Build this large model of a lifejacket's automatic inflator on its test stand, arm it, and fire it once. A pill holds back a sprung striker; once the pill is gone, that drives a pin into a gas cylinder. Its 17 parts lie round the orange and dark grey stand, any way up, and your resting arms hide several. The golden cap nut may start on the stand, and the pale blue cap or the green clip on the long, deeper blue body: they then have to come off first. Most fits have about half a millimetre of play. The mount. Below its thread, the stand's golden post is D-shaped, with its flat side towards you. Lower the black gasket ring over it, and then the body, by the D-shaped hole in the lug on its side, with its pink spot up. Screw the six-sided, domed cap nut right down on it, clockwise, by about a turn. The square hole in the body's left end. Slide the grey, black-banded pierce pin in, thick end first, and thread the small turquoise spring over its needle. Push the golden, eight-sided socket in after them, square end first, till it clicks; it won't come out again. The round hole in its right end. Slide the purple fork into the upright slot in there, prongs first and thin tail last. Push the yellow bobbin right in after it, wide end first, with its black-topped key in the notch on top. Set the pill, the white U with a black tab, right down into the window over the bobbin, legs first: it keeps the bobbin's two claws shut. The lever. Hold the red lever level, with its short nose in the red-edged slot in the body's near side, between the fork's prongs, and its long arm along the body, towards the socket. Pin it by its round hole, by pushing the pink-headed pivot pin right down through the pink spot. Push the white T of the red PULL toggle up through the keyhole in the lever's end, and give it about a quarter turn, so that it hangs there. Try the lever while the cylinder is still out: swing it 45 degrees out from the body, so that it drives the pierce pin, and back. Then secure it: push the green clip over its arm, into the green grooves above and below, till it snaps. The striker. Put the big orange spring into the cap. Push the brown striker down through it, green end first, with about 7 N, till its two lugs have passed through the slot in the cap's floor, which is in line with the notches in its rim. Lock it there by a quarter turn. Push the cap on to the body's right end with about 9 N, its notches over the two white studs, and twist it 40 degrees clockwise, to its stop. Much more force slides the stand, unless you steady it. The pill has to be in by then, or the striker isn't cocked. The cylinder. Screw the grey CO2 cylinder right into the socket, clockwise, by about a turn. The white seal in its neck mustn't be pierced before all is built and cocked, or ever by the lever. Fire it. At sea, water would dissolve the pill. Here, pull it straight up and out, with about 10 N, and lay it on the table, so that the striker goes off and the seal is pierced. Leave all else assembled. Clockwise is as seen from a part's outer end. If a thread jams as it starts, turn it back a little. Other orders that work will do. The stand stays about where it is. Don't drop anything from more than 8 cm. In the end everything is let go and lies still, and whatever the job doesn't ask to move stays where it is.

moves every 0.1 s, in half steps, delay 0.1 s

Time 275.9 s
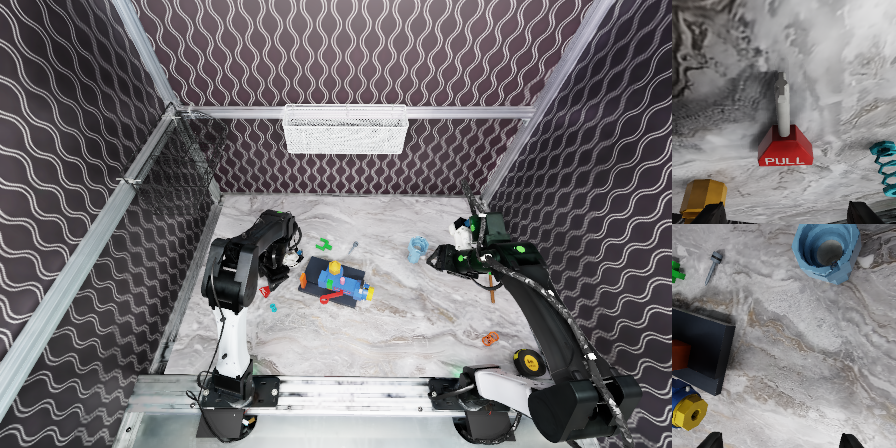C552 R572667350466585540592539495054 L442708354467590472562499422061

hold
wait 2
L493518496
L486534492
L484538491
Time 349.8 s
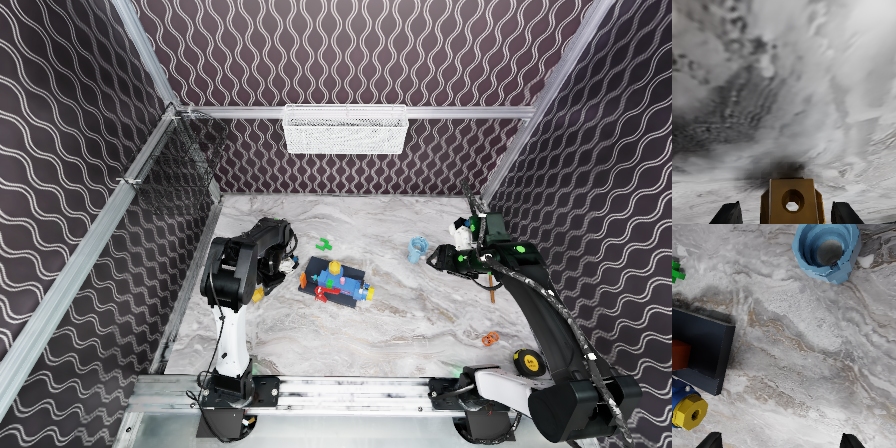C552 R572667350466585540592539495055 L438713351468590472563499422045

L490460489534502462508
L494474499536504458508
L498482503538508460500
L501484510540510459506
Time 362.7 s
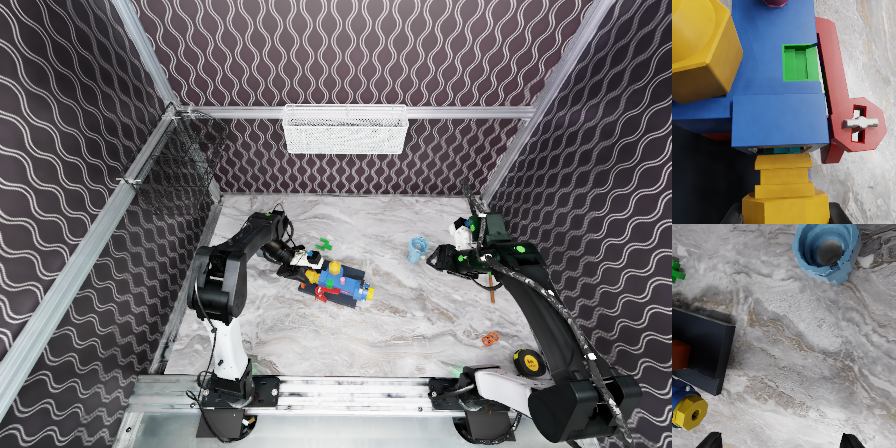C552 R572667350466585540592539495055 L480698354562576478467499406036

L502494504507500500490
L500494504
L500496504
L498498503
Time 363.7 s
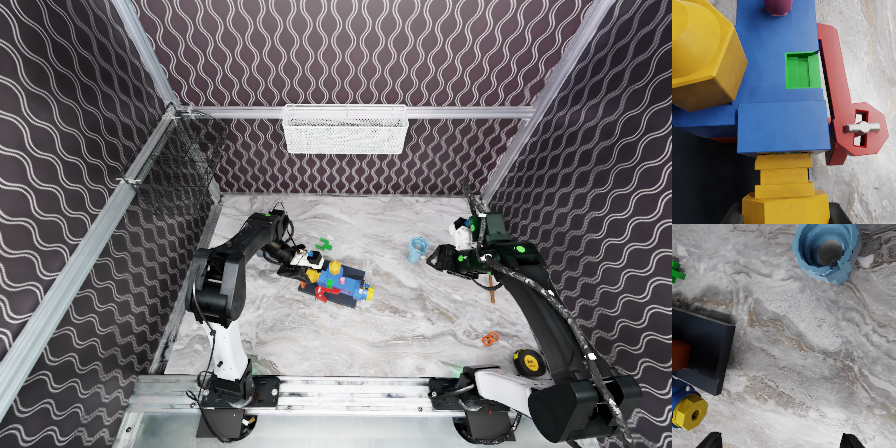C552 R572667350466585540592539495055 L481697354562576480467502406036

L512502495503500506490
L514502496504500505490
L515502497
L515500497501500503490
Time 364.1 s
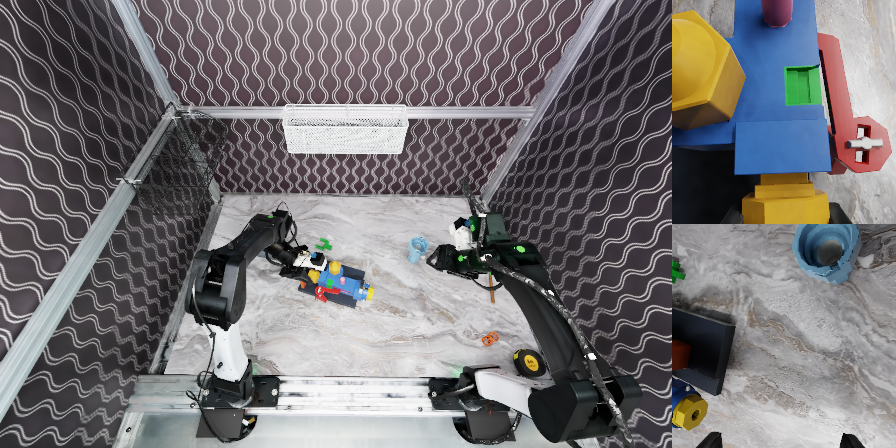C552 R572667350466585540592539495055 L483697354561577481467503406036

L519500495499500502490
L516500496
L514500496
L508500498
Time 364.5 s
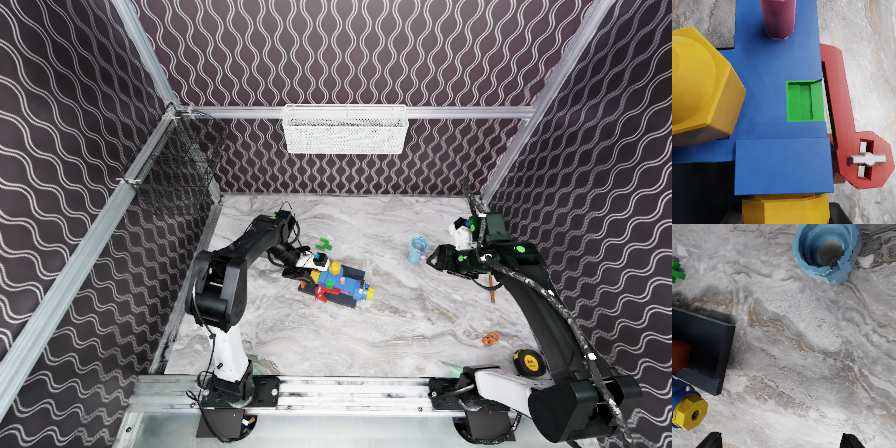C552 R572667350466585540592539495055 L484697353560578481467502405036

L507500500
L507500500
L507500500
L505500499
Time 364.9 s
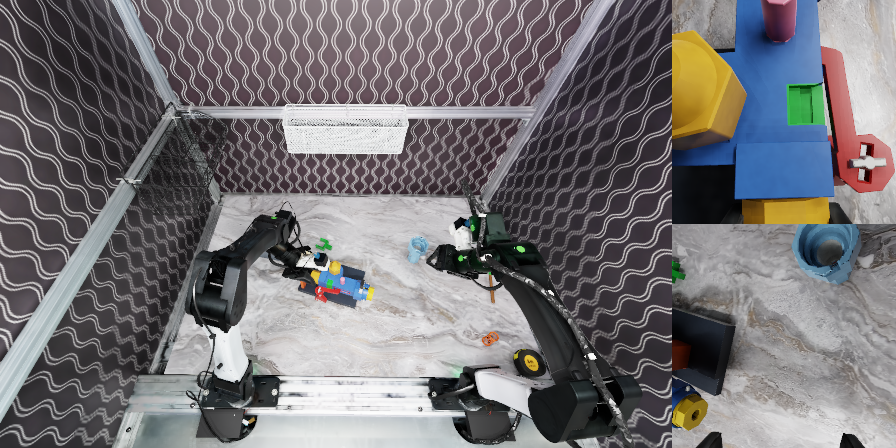C552 R572667350466585540592539495055 L485697353560578481468502405036

L504500500
L504500500
L504500500
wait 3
L499500502
L494500503
L491500504
L487500506
L488500505
L488500505
L488500505
L488500505
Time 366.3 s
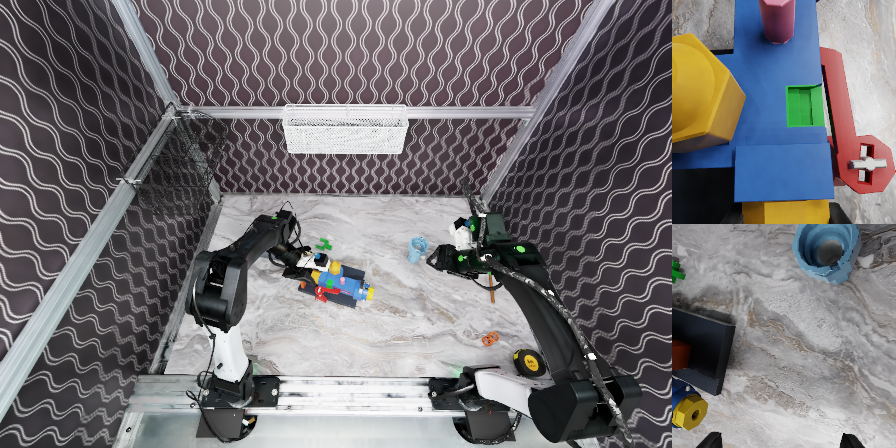C552 R572667350466585540592539495055 L485697353560578481467502406036

L488500505
L491500504
L492500502
L492500502
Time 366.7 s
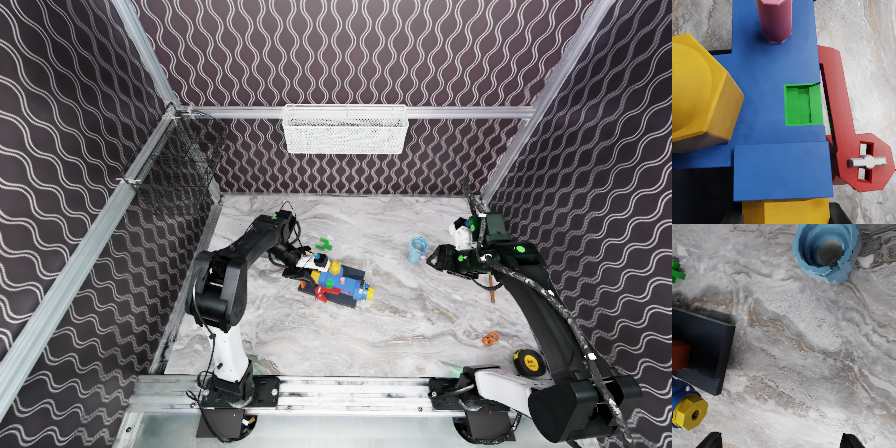C552 R572667350466585540592539495055 L485697353560578481466503406036

L495500501
L495500501
L495500501
L495500501
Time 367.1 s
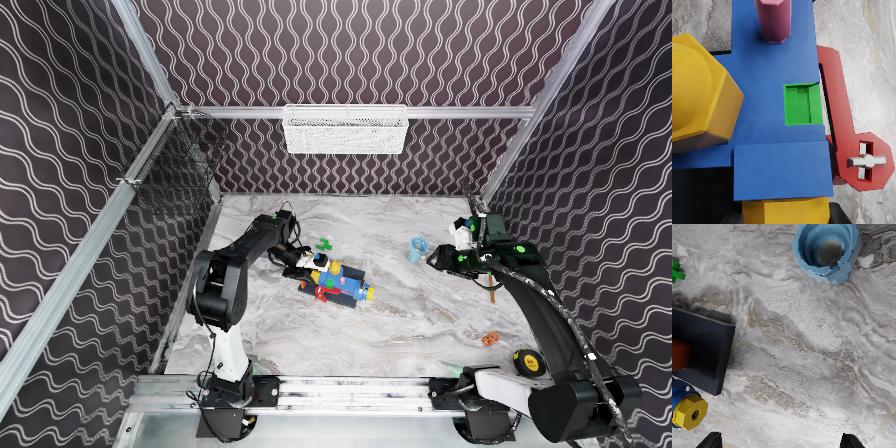C552 R572667350466585540592539495055 L485697353560577480466503406036

L495500501
L495500501
L495500501
L495500501499498502517
L495500501499498502517
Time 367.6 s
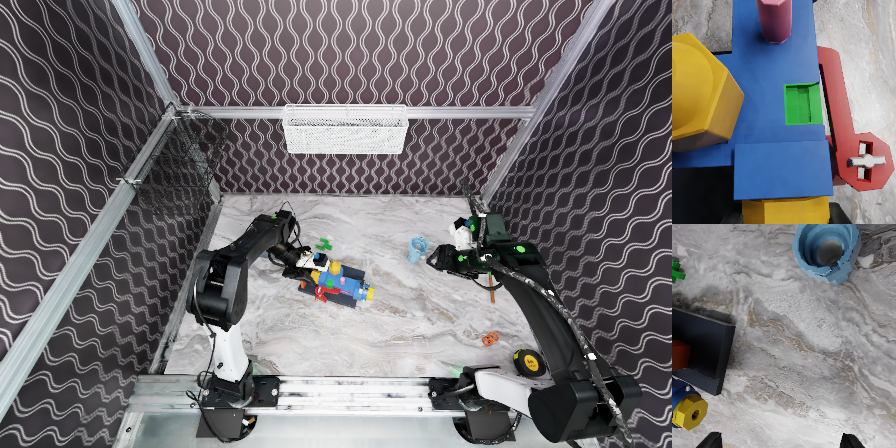C552 R572667350466585540592539495055 L485697353561577480466503406036

L476476502499496502515
L466458499
L469456486501486503500
L473460475501472503500
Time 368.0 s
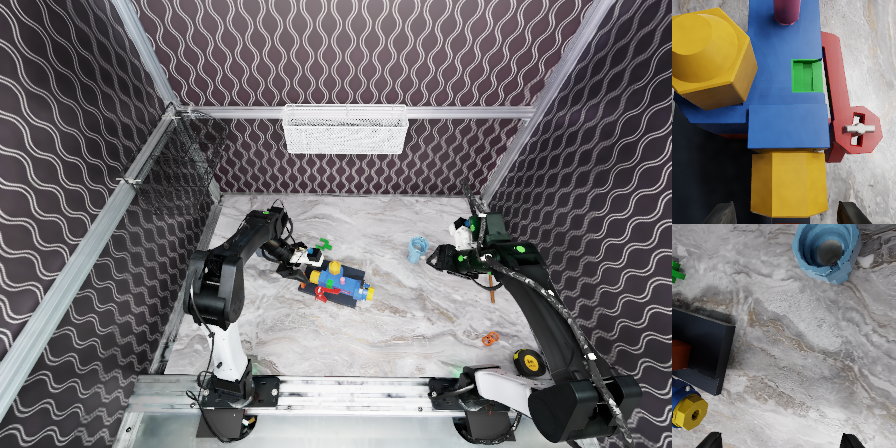C552 R572667350466585540592539495055 L478692356562577483471502404051

L486470461500462504500
L493480464500456504500
L501492475500452504500
L504500481500450507500
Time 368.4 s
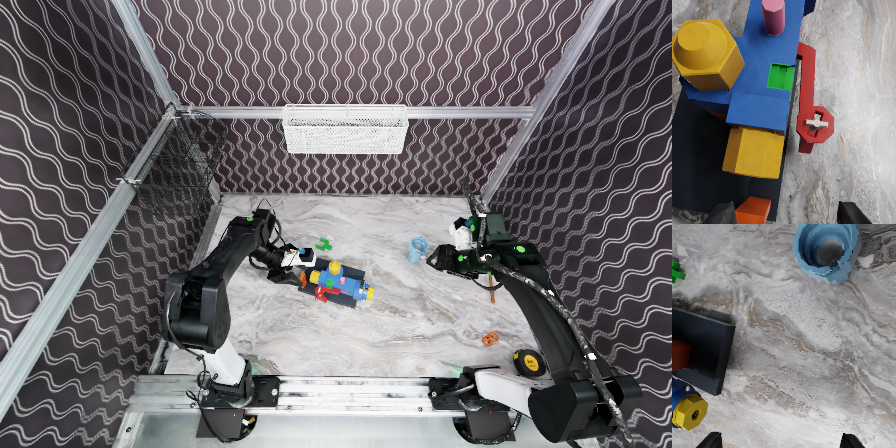C552 R572667350466585540592539495055 L475686348563577494490500400051

L506504490500448507500
L508504495503446506500
L513506498503446506500
L514508504505446508500
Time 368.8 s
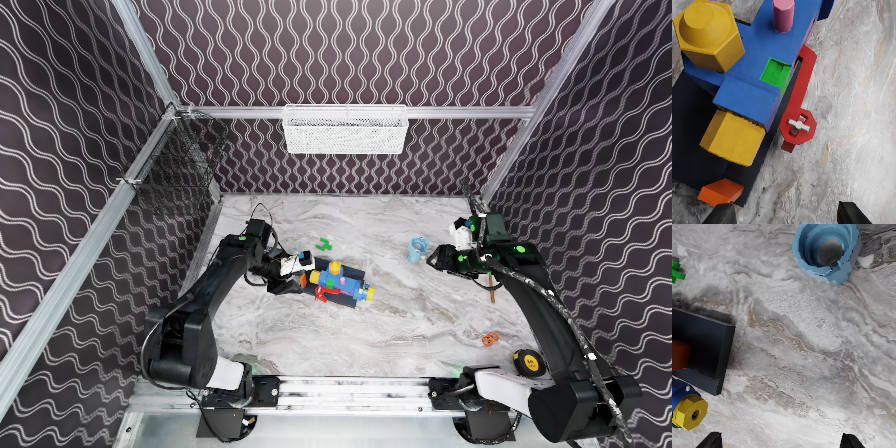C552 R572667350466585540592539495055 L475686342561579507516497401051

L517508507505444508500
L516510509506442506500
L517510510506440506500
L520510514509438505500
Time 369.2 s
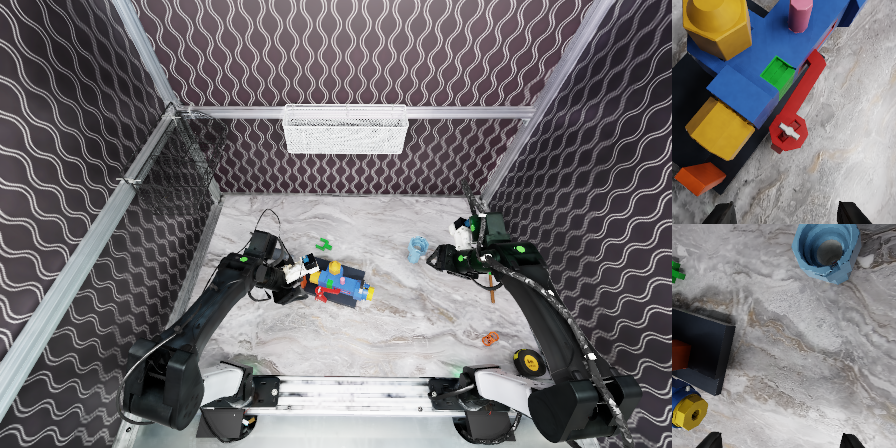C552 R572667350466585540592539495055 L477687338554582519538496408051

L524510519510438503500
L525512521511442502500
L519506527513450501500
L517504531514456499500
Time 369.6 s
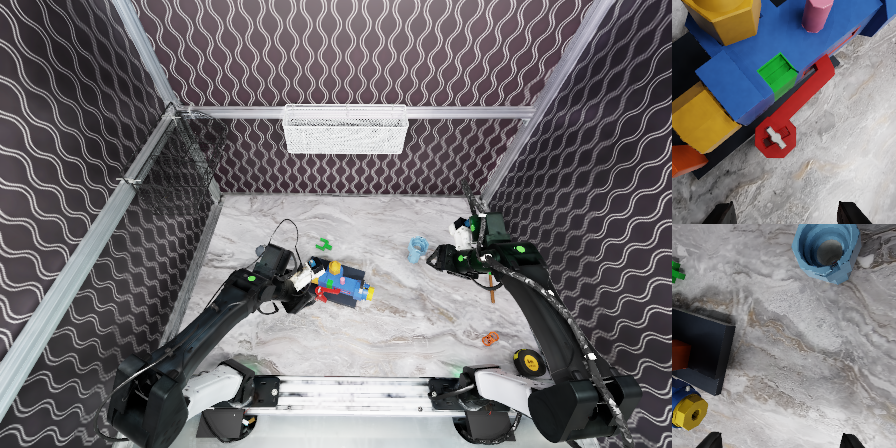C552 R572667350466585540592539495055 L480690336545585528558497419051

L517500531515462497500
L521500528515468497500
L522500527515470497500
L523500525515472497500
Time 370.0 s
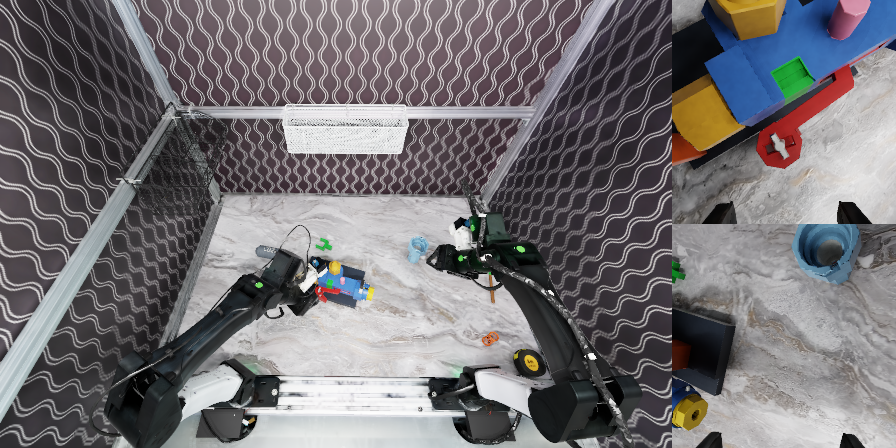C552 R572667350466585540592539495055 L482690336539586534568498427051

L520502526515476497500
L515502525515482497500
L511502525514486496500
L510500522514490496500
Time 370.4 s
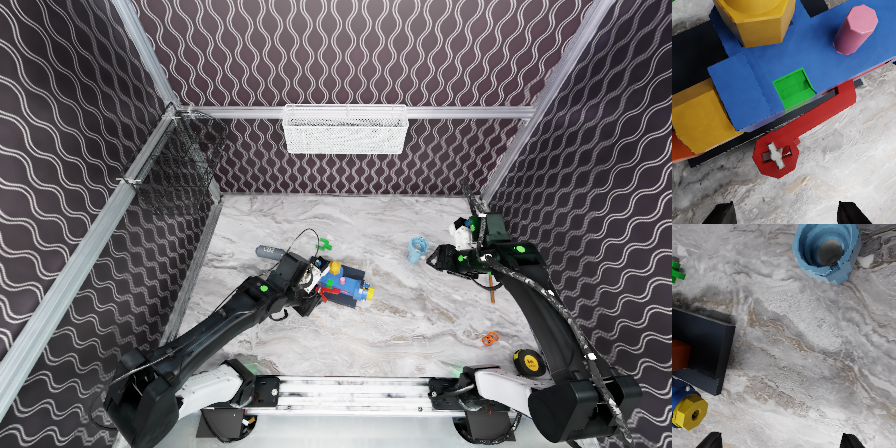C552 R572667350466585540592539495055 L483691336536585537573499432051

L513500521514494496500
L513500521514494496500
L514498520514496496500
L512492519513498494500
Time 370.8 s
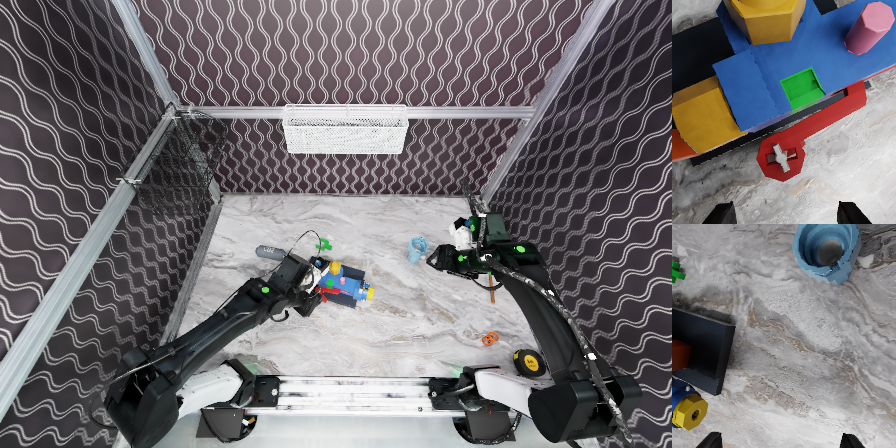C552 R572667350466585540592539495055 L483692337535585539575500434051

L511488516510498494500
L509490512508500495500
L505492508
L503494502
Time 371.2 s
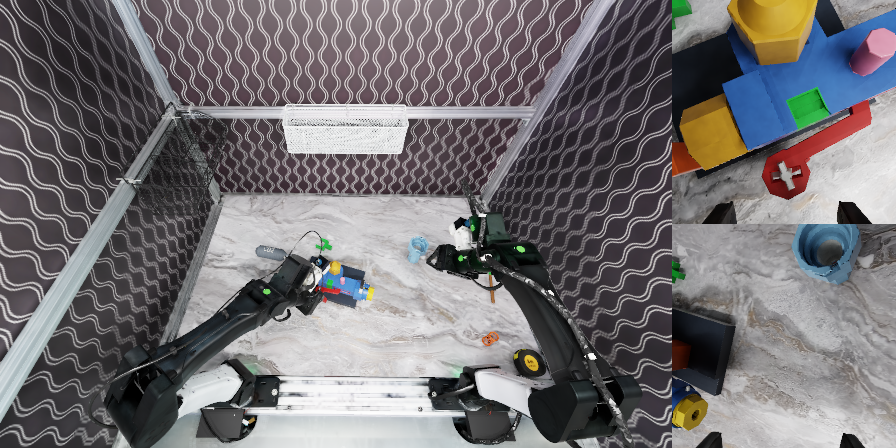C552 R572667350466585540592539495055 L484691339536582544576502435051

hold
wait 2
L503508502
L509518505
L513526510
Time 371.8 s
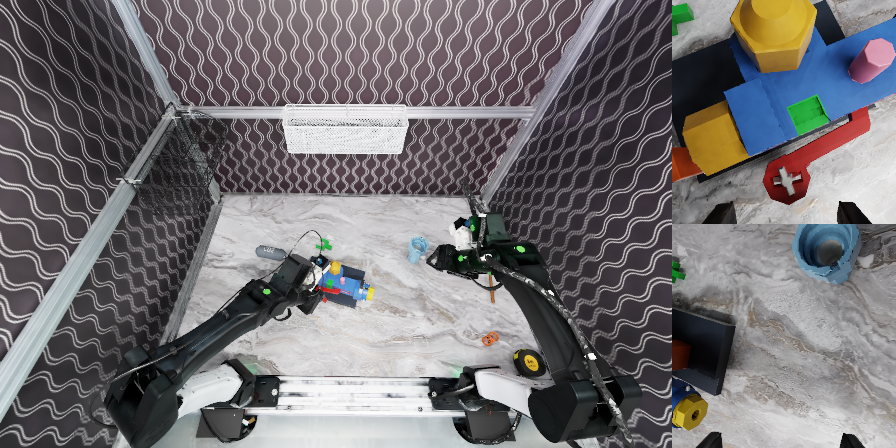C552 R572667350466585540592539495055 L485691340536582544576502435051

L516534509
L516534512
L516530512
L518520497
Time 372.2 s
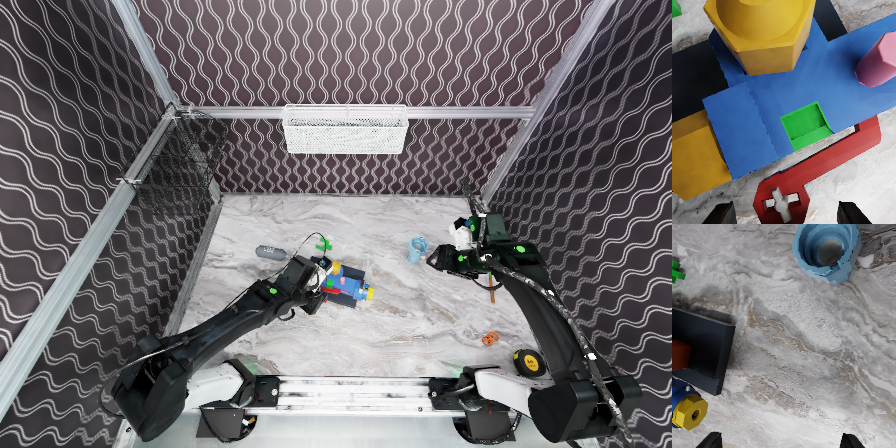C552 R572667350466585540592539495055 L487696341536583543575502434051

L520510477
L524502468
L523498465
L525496469
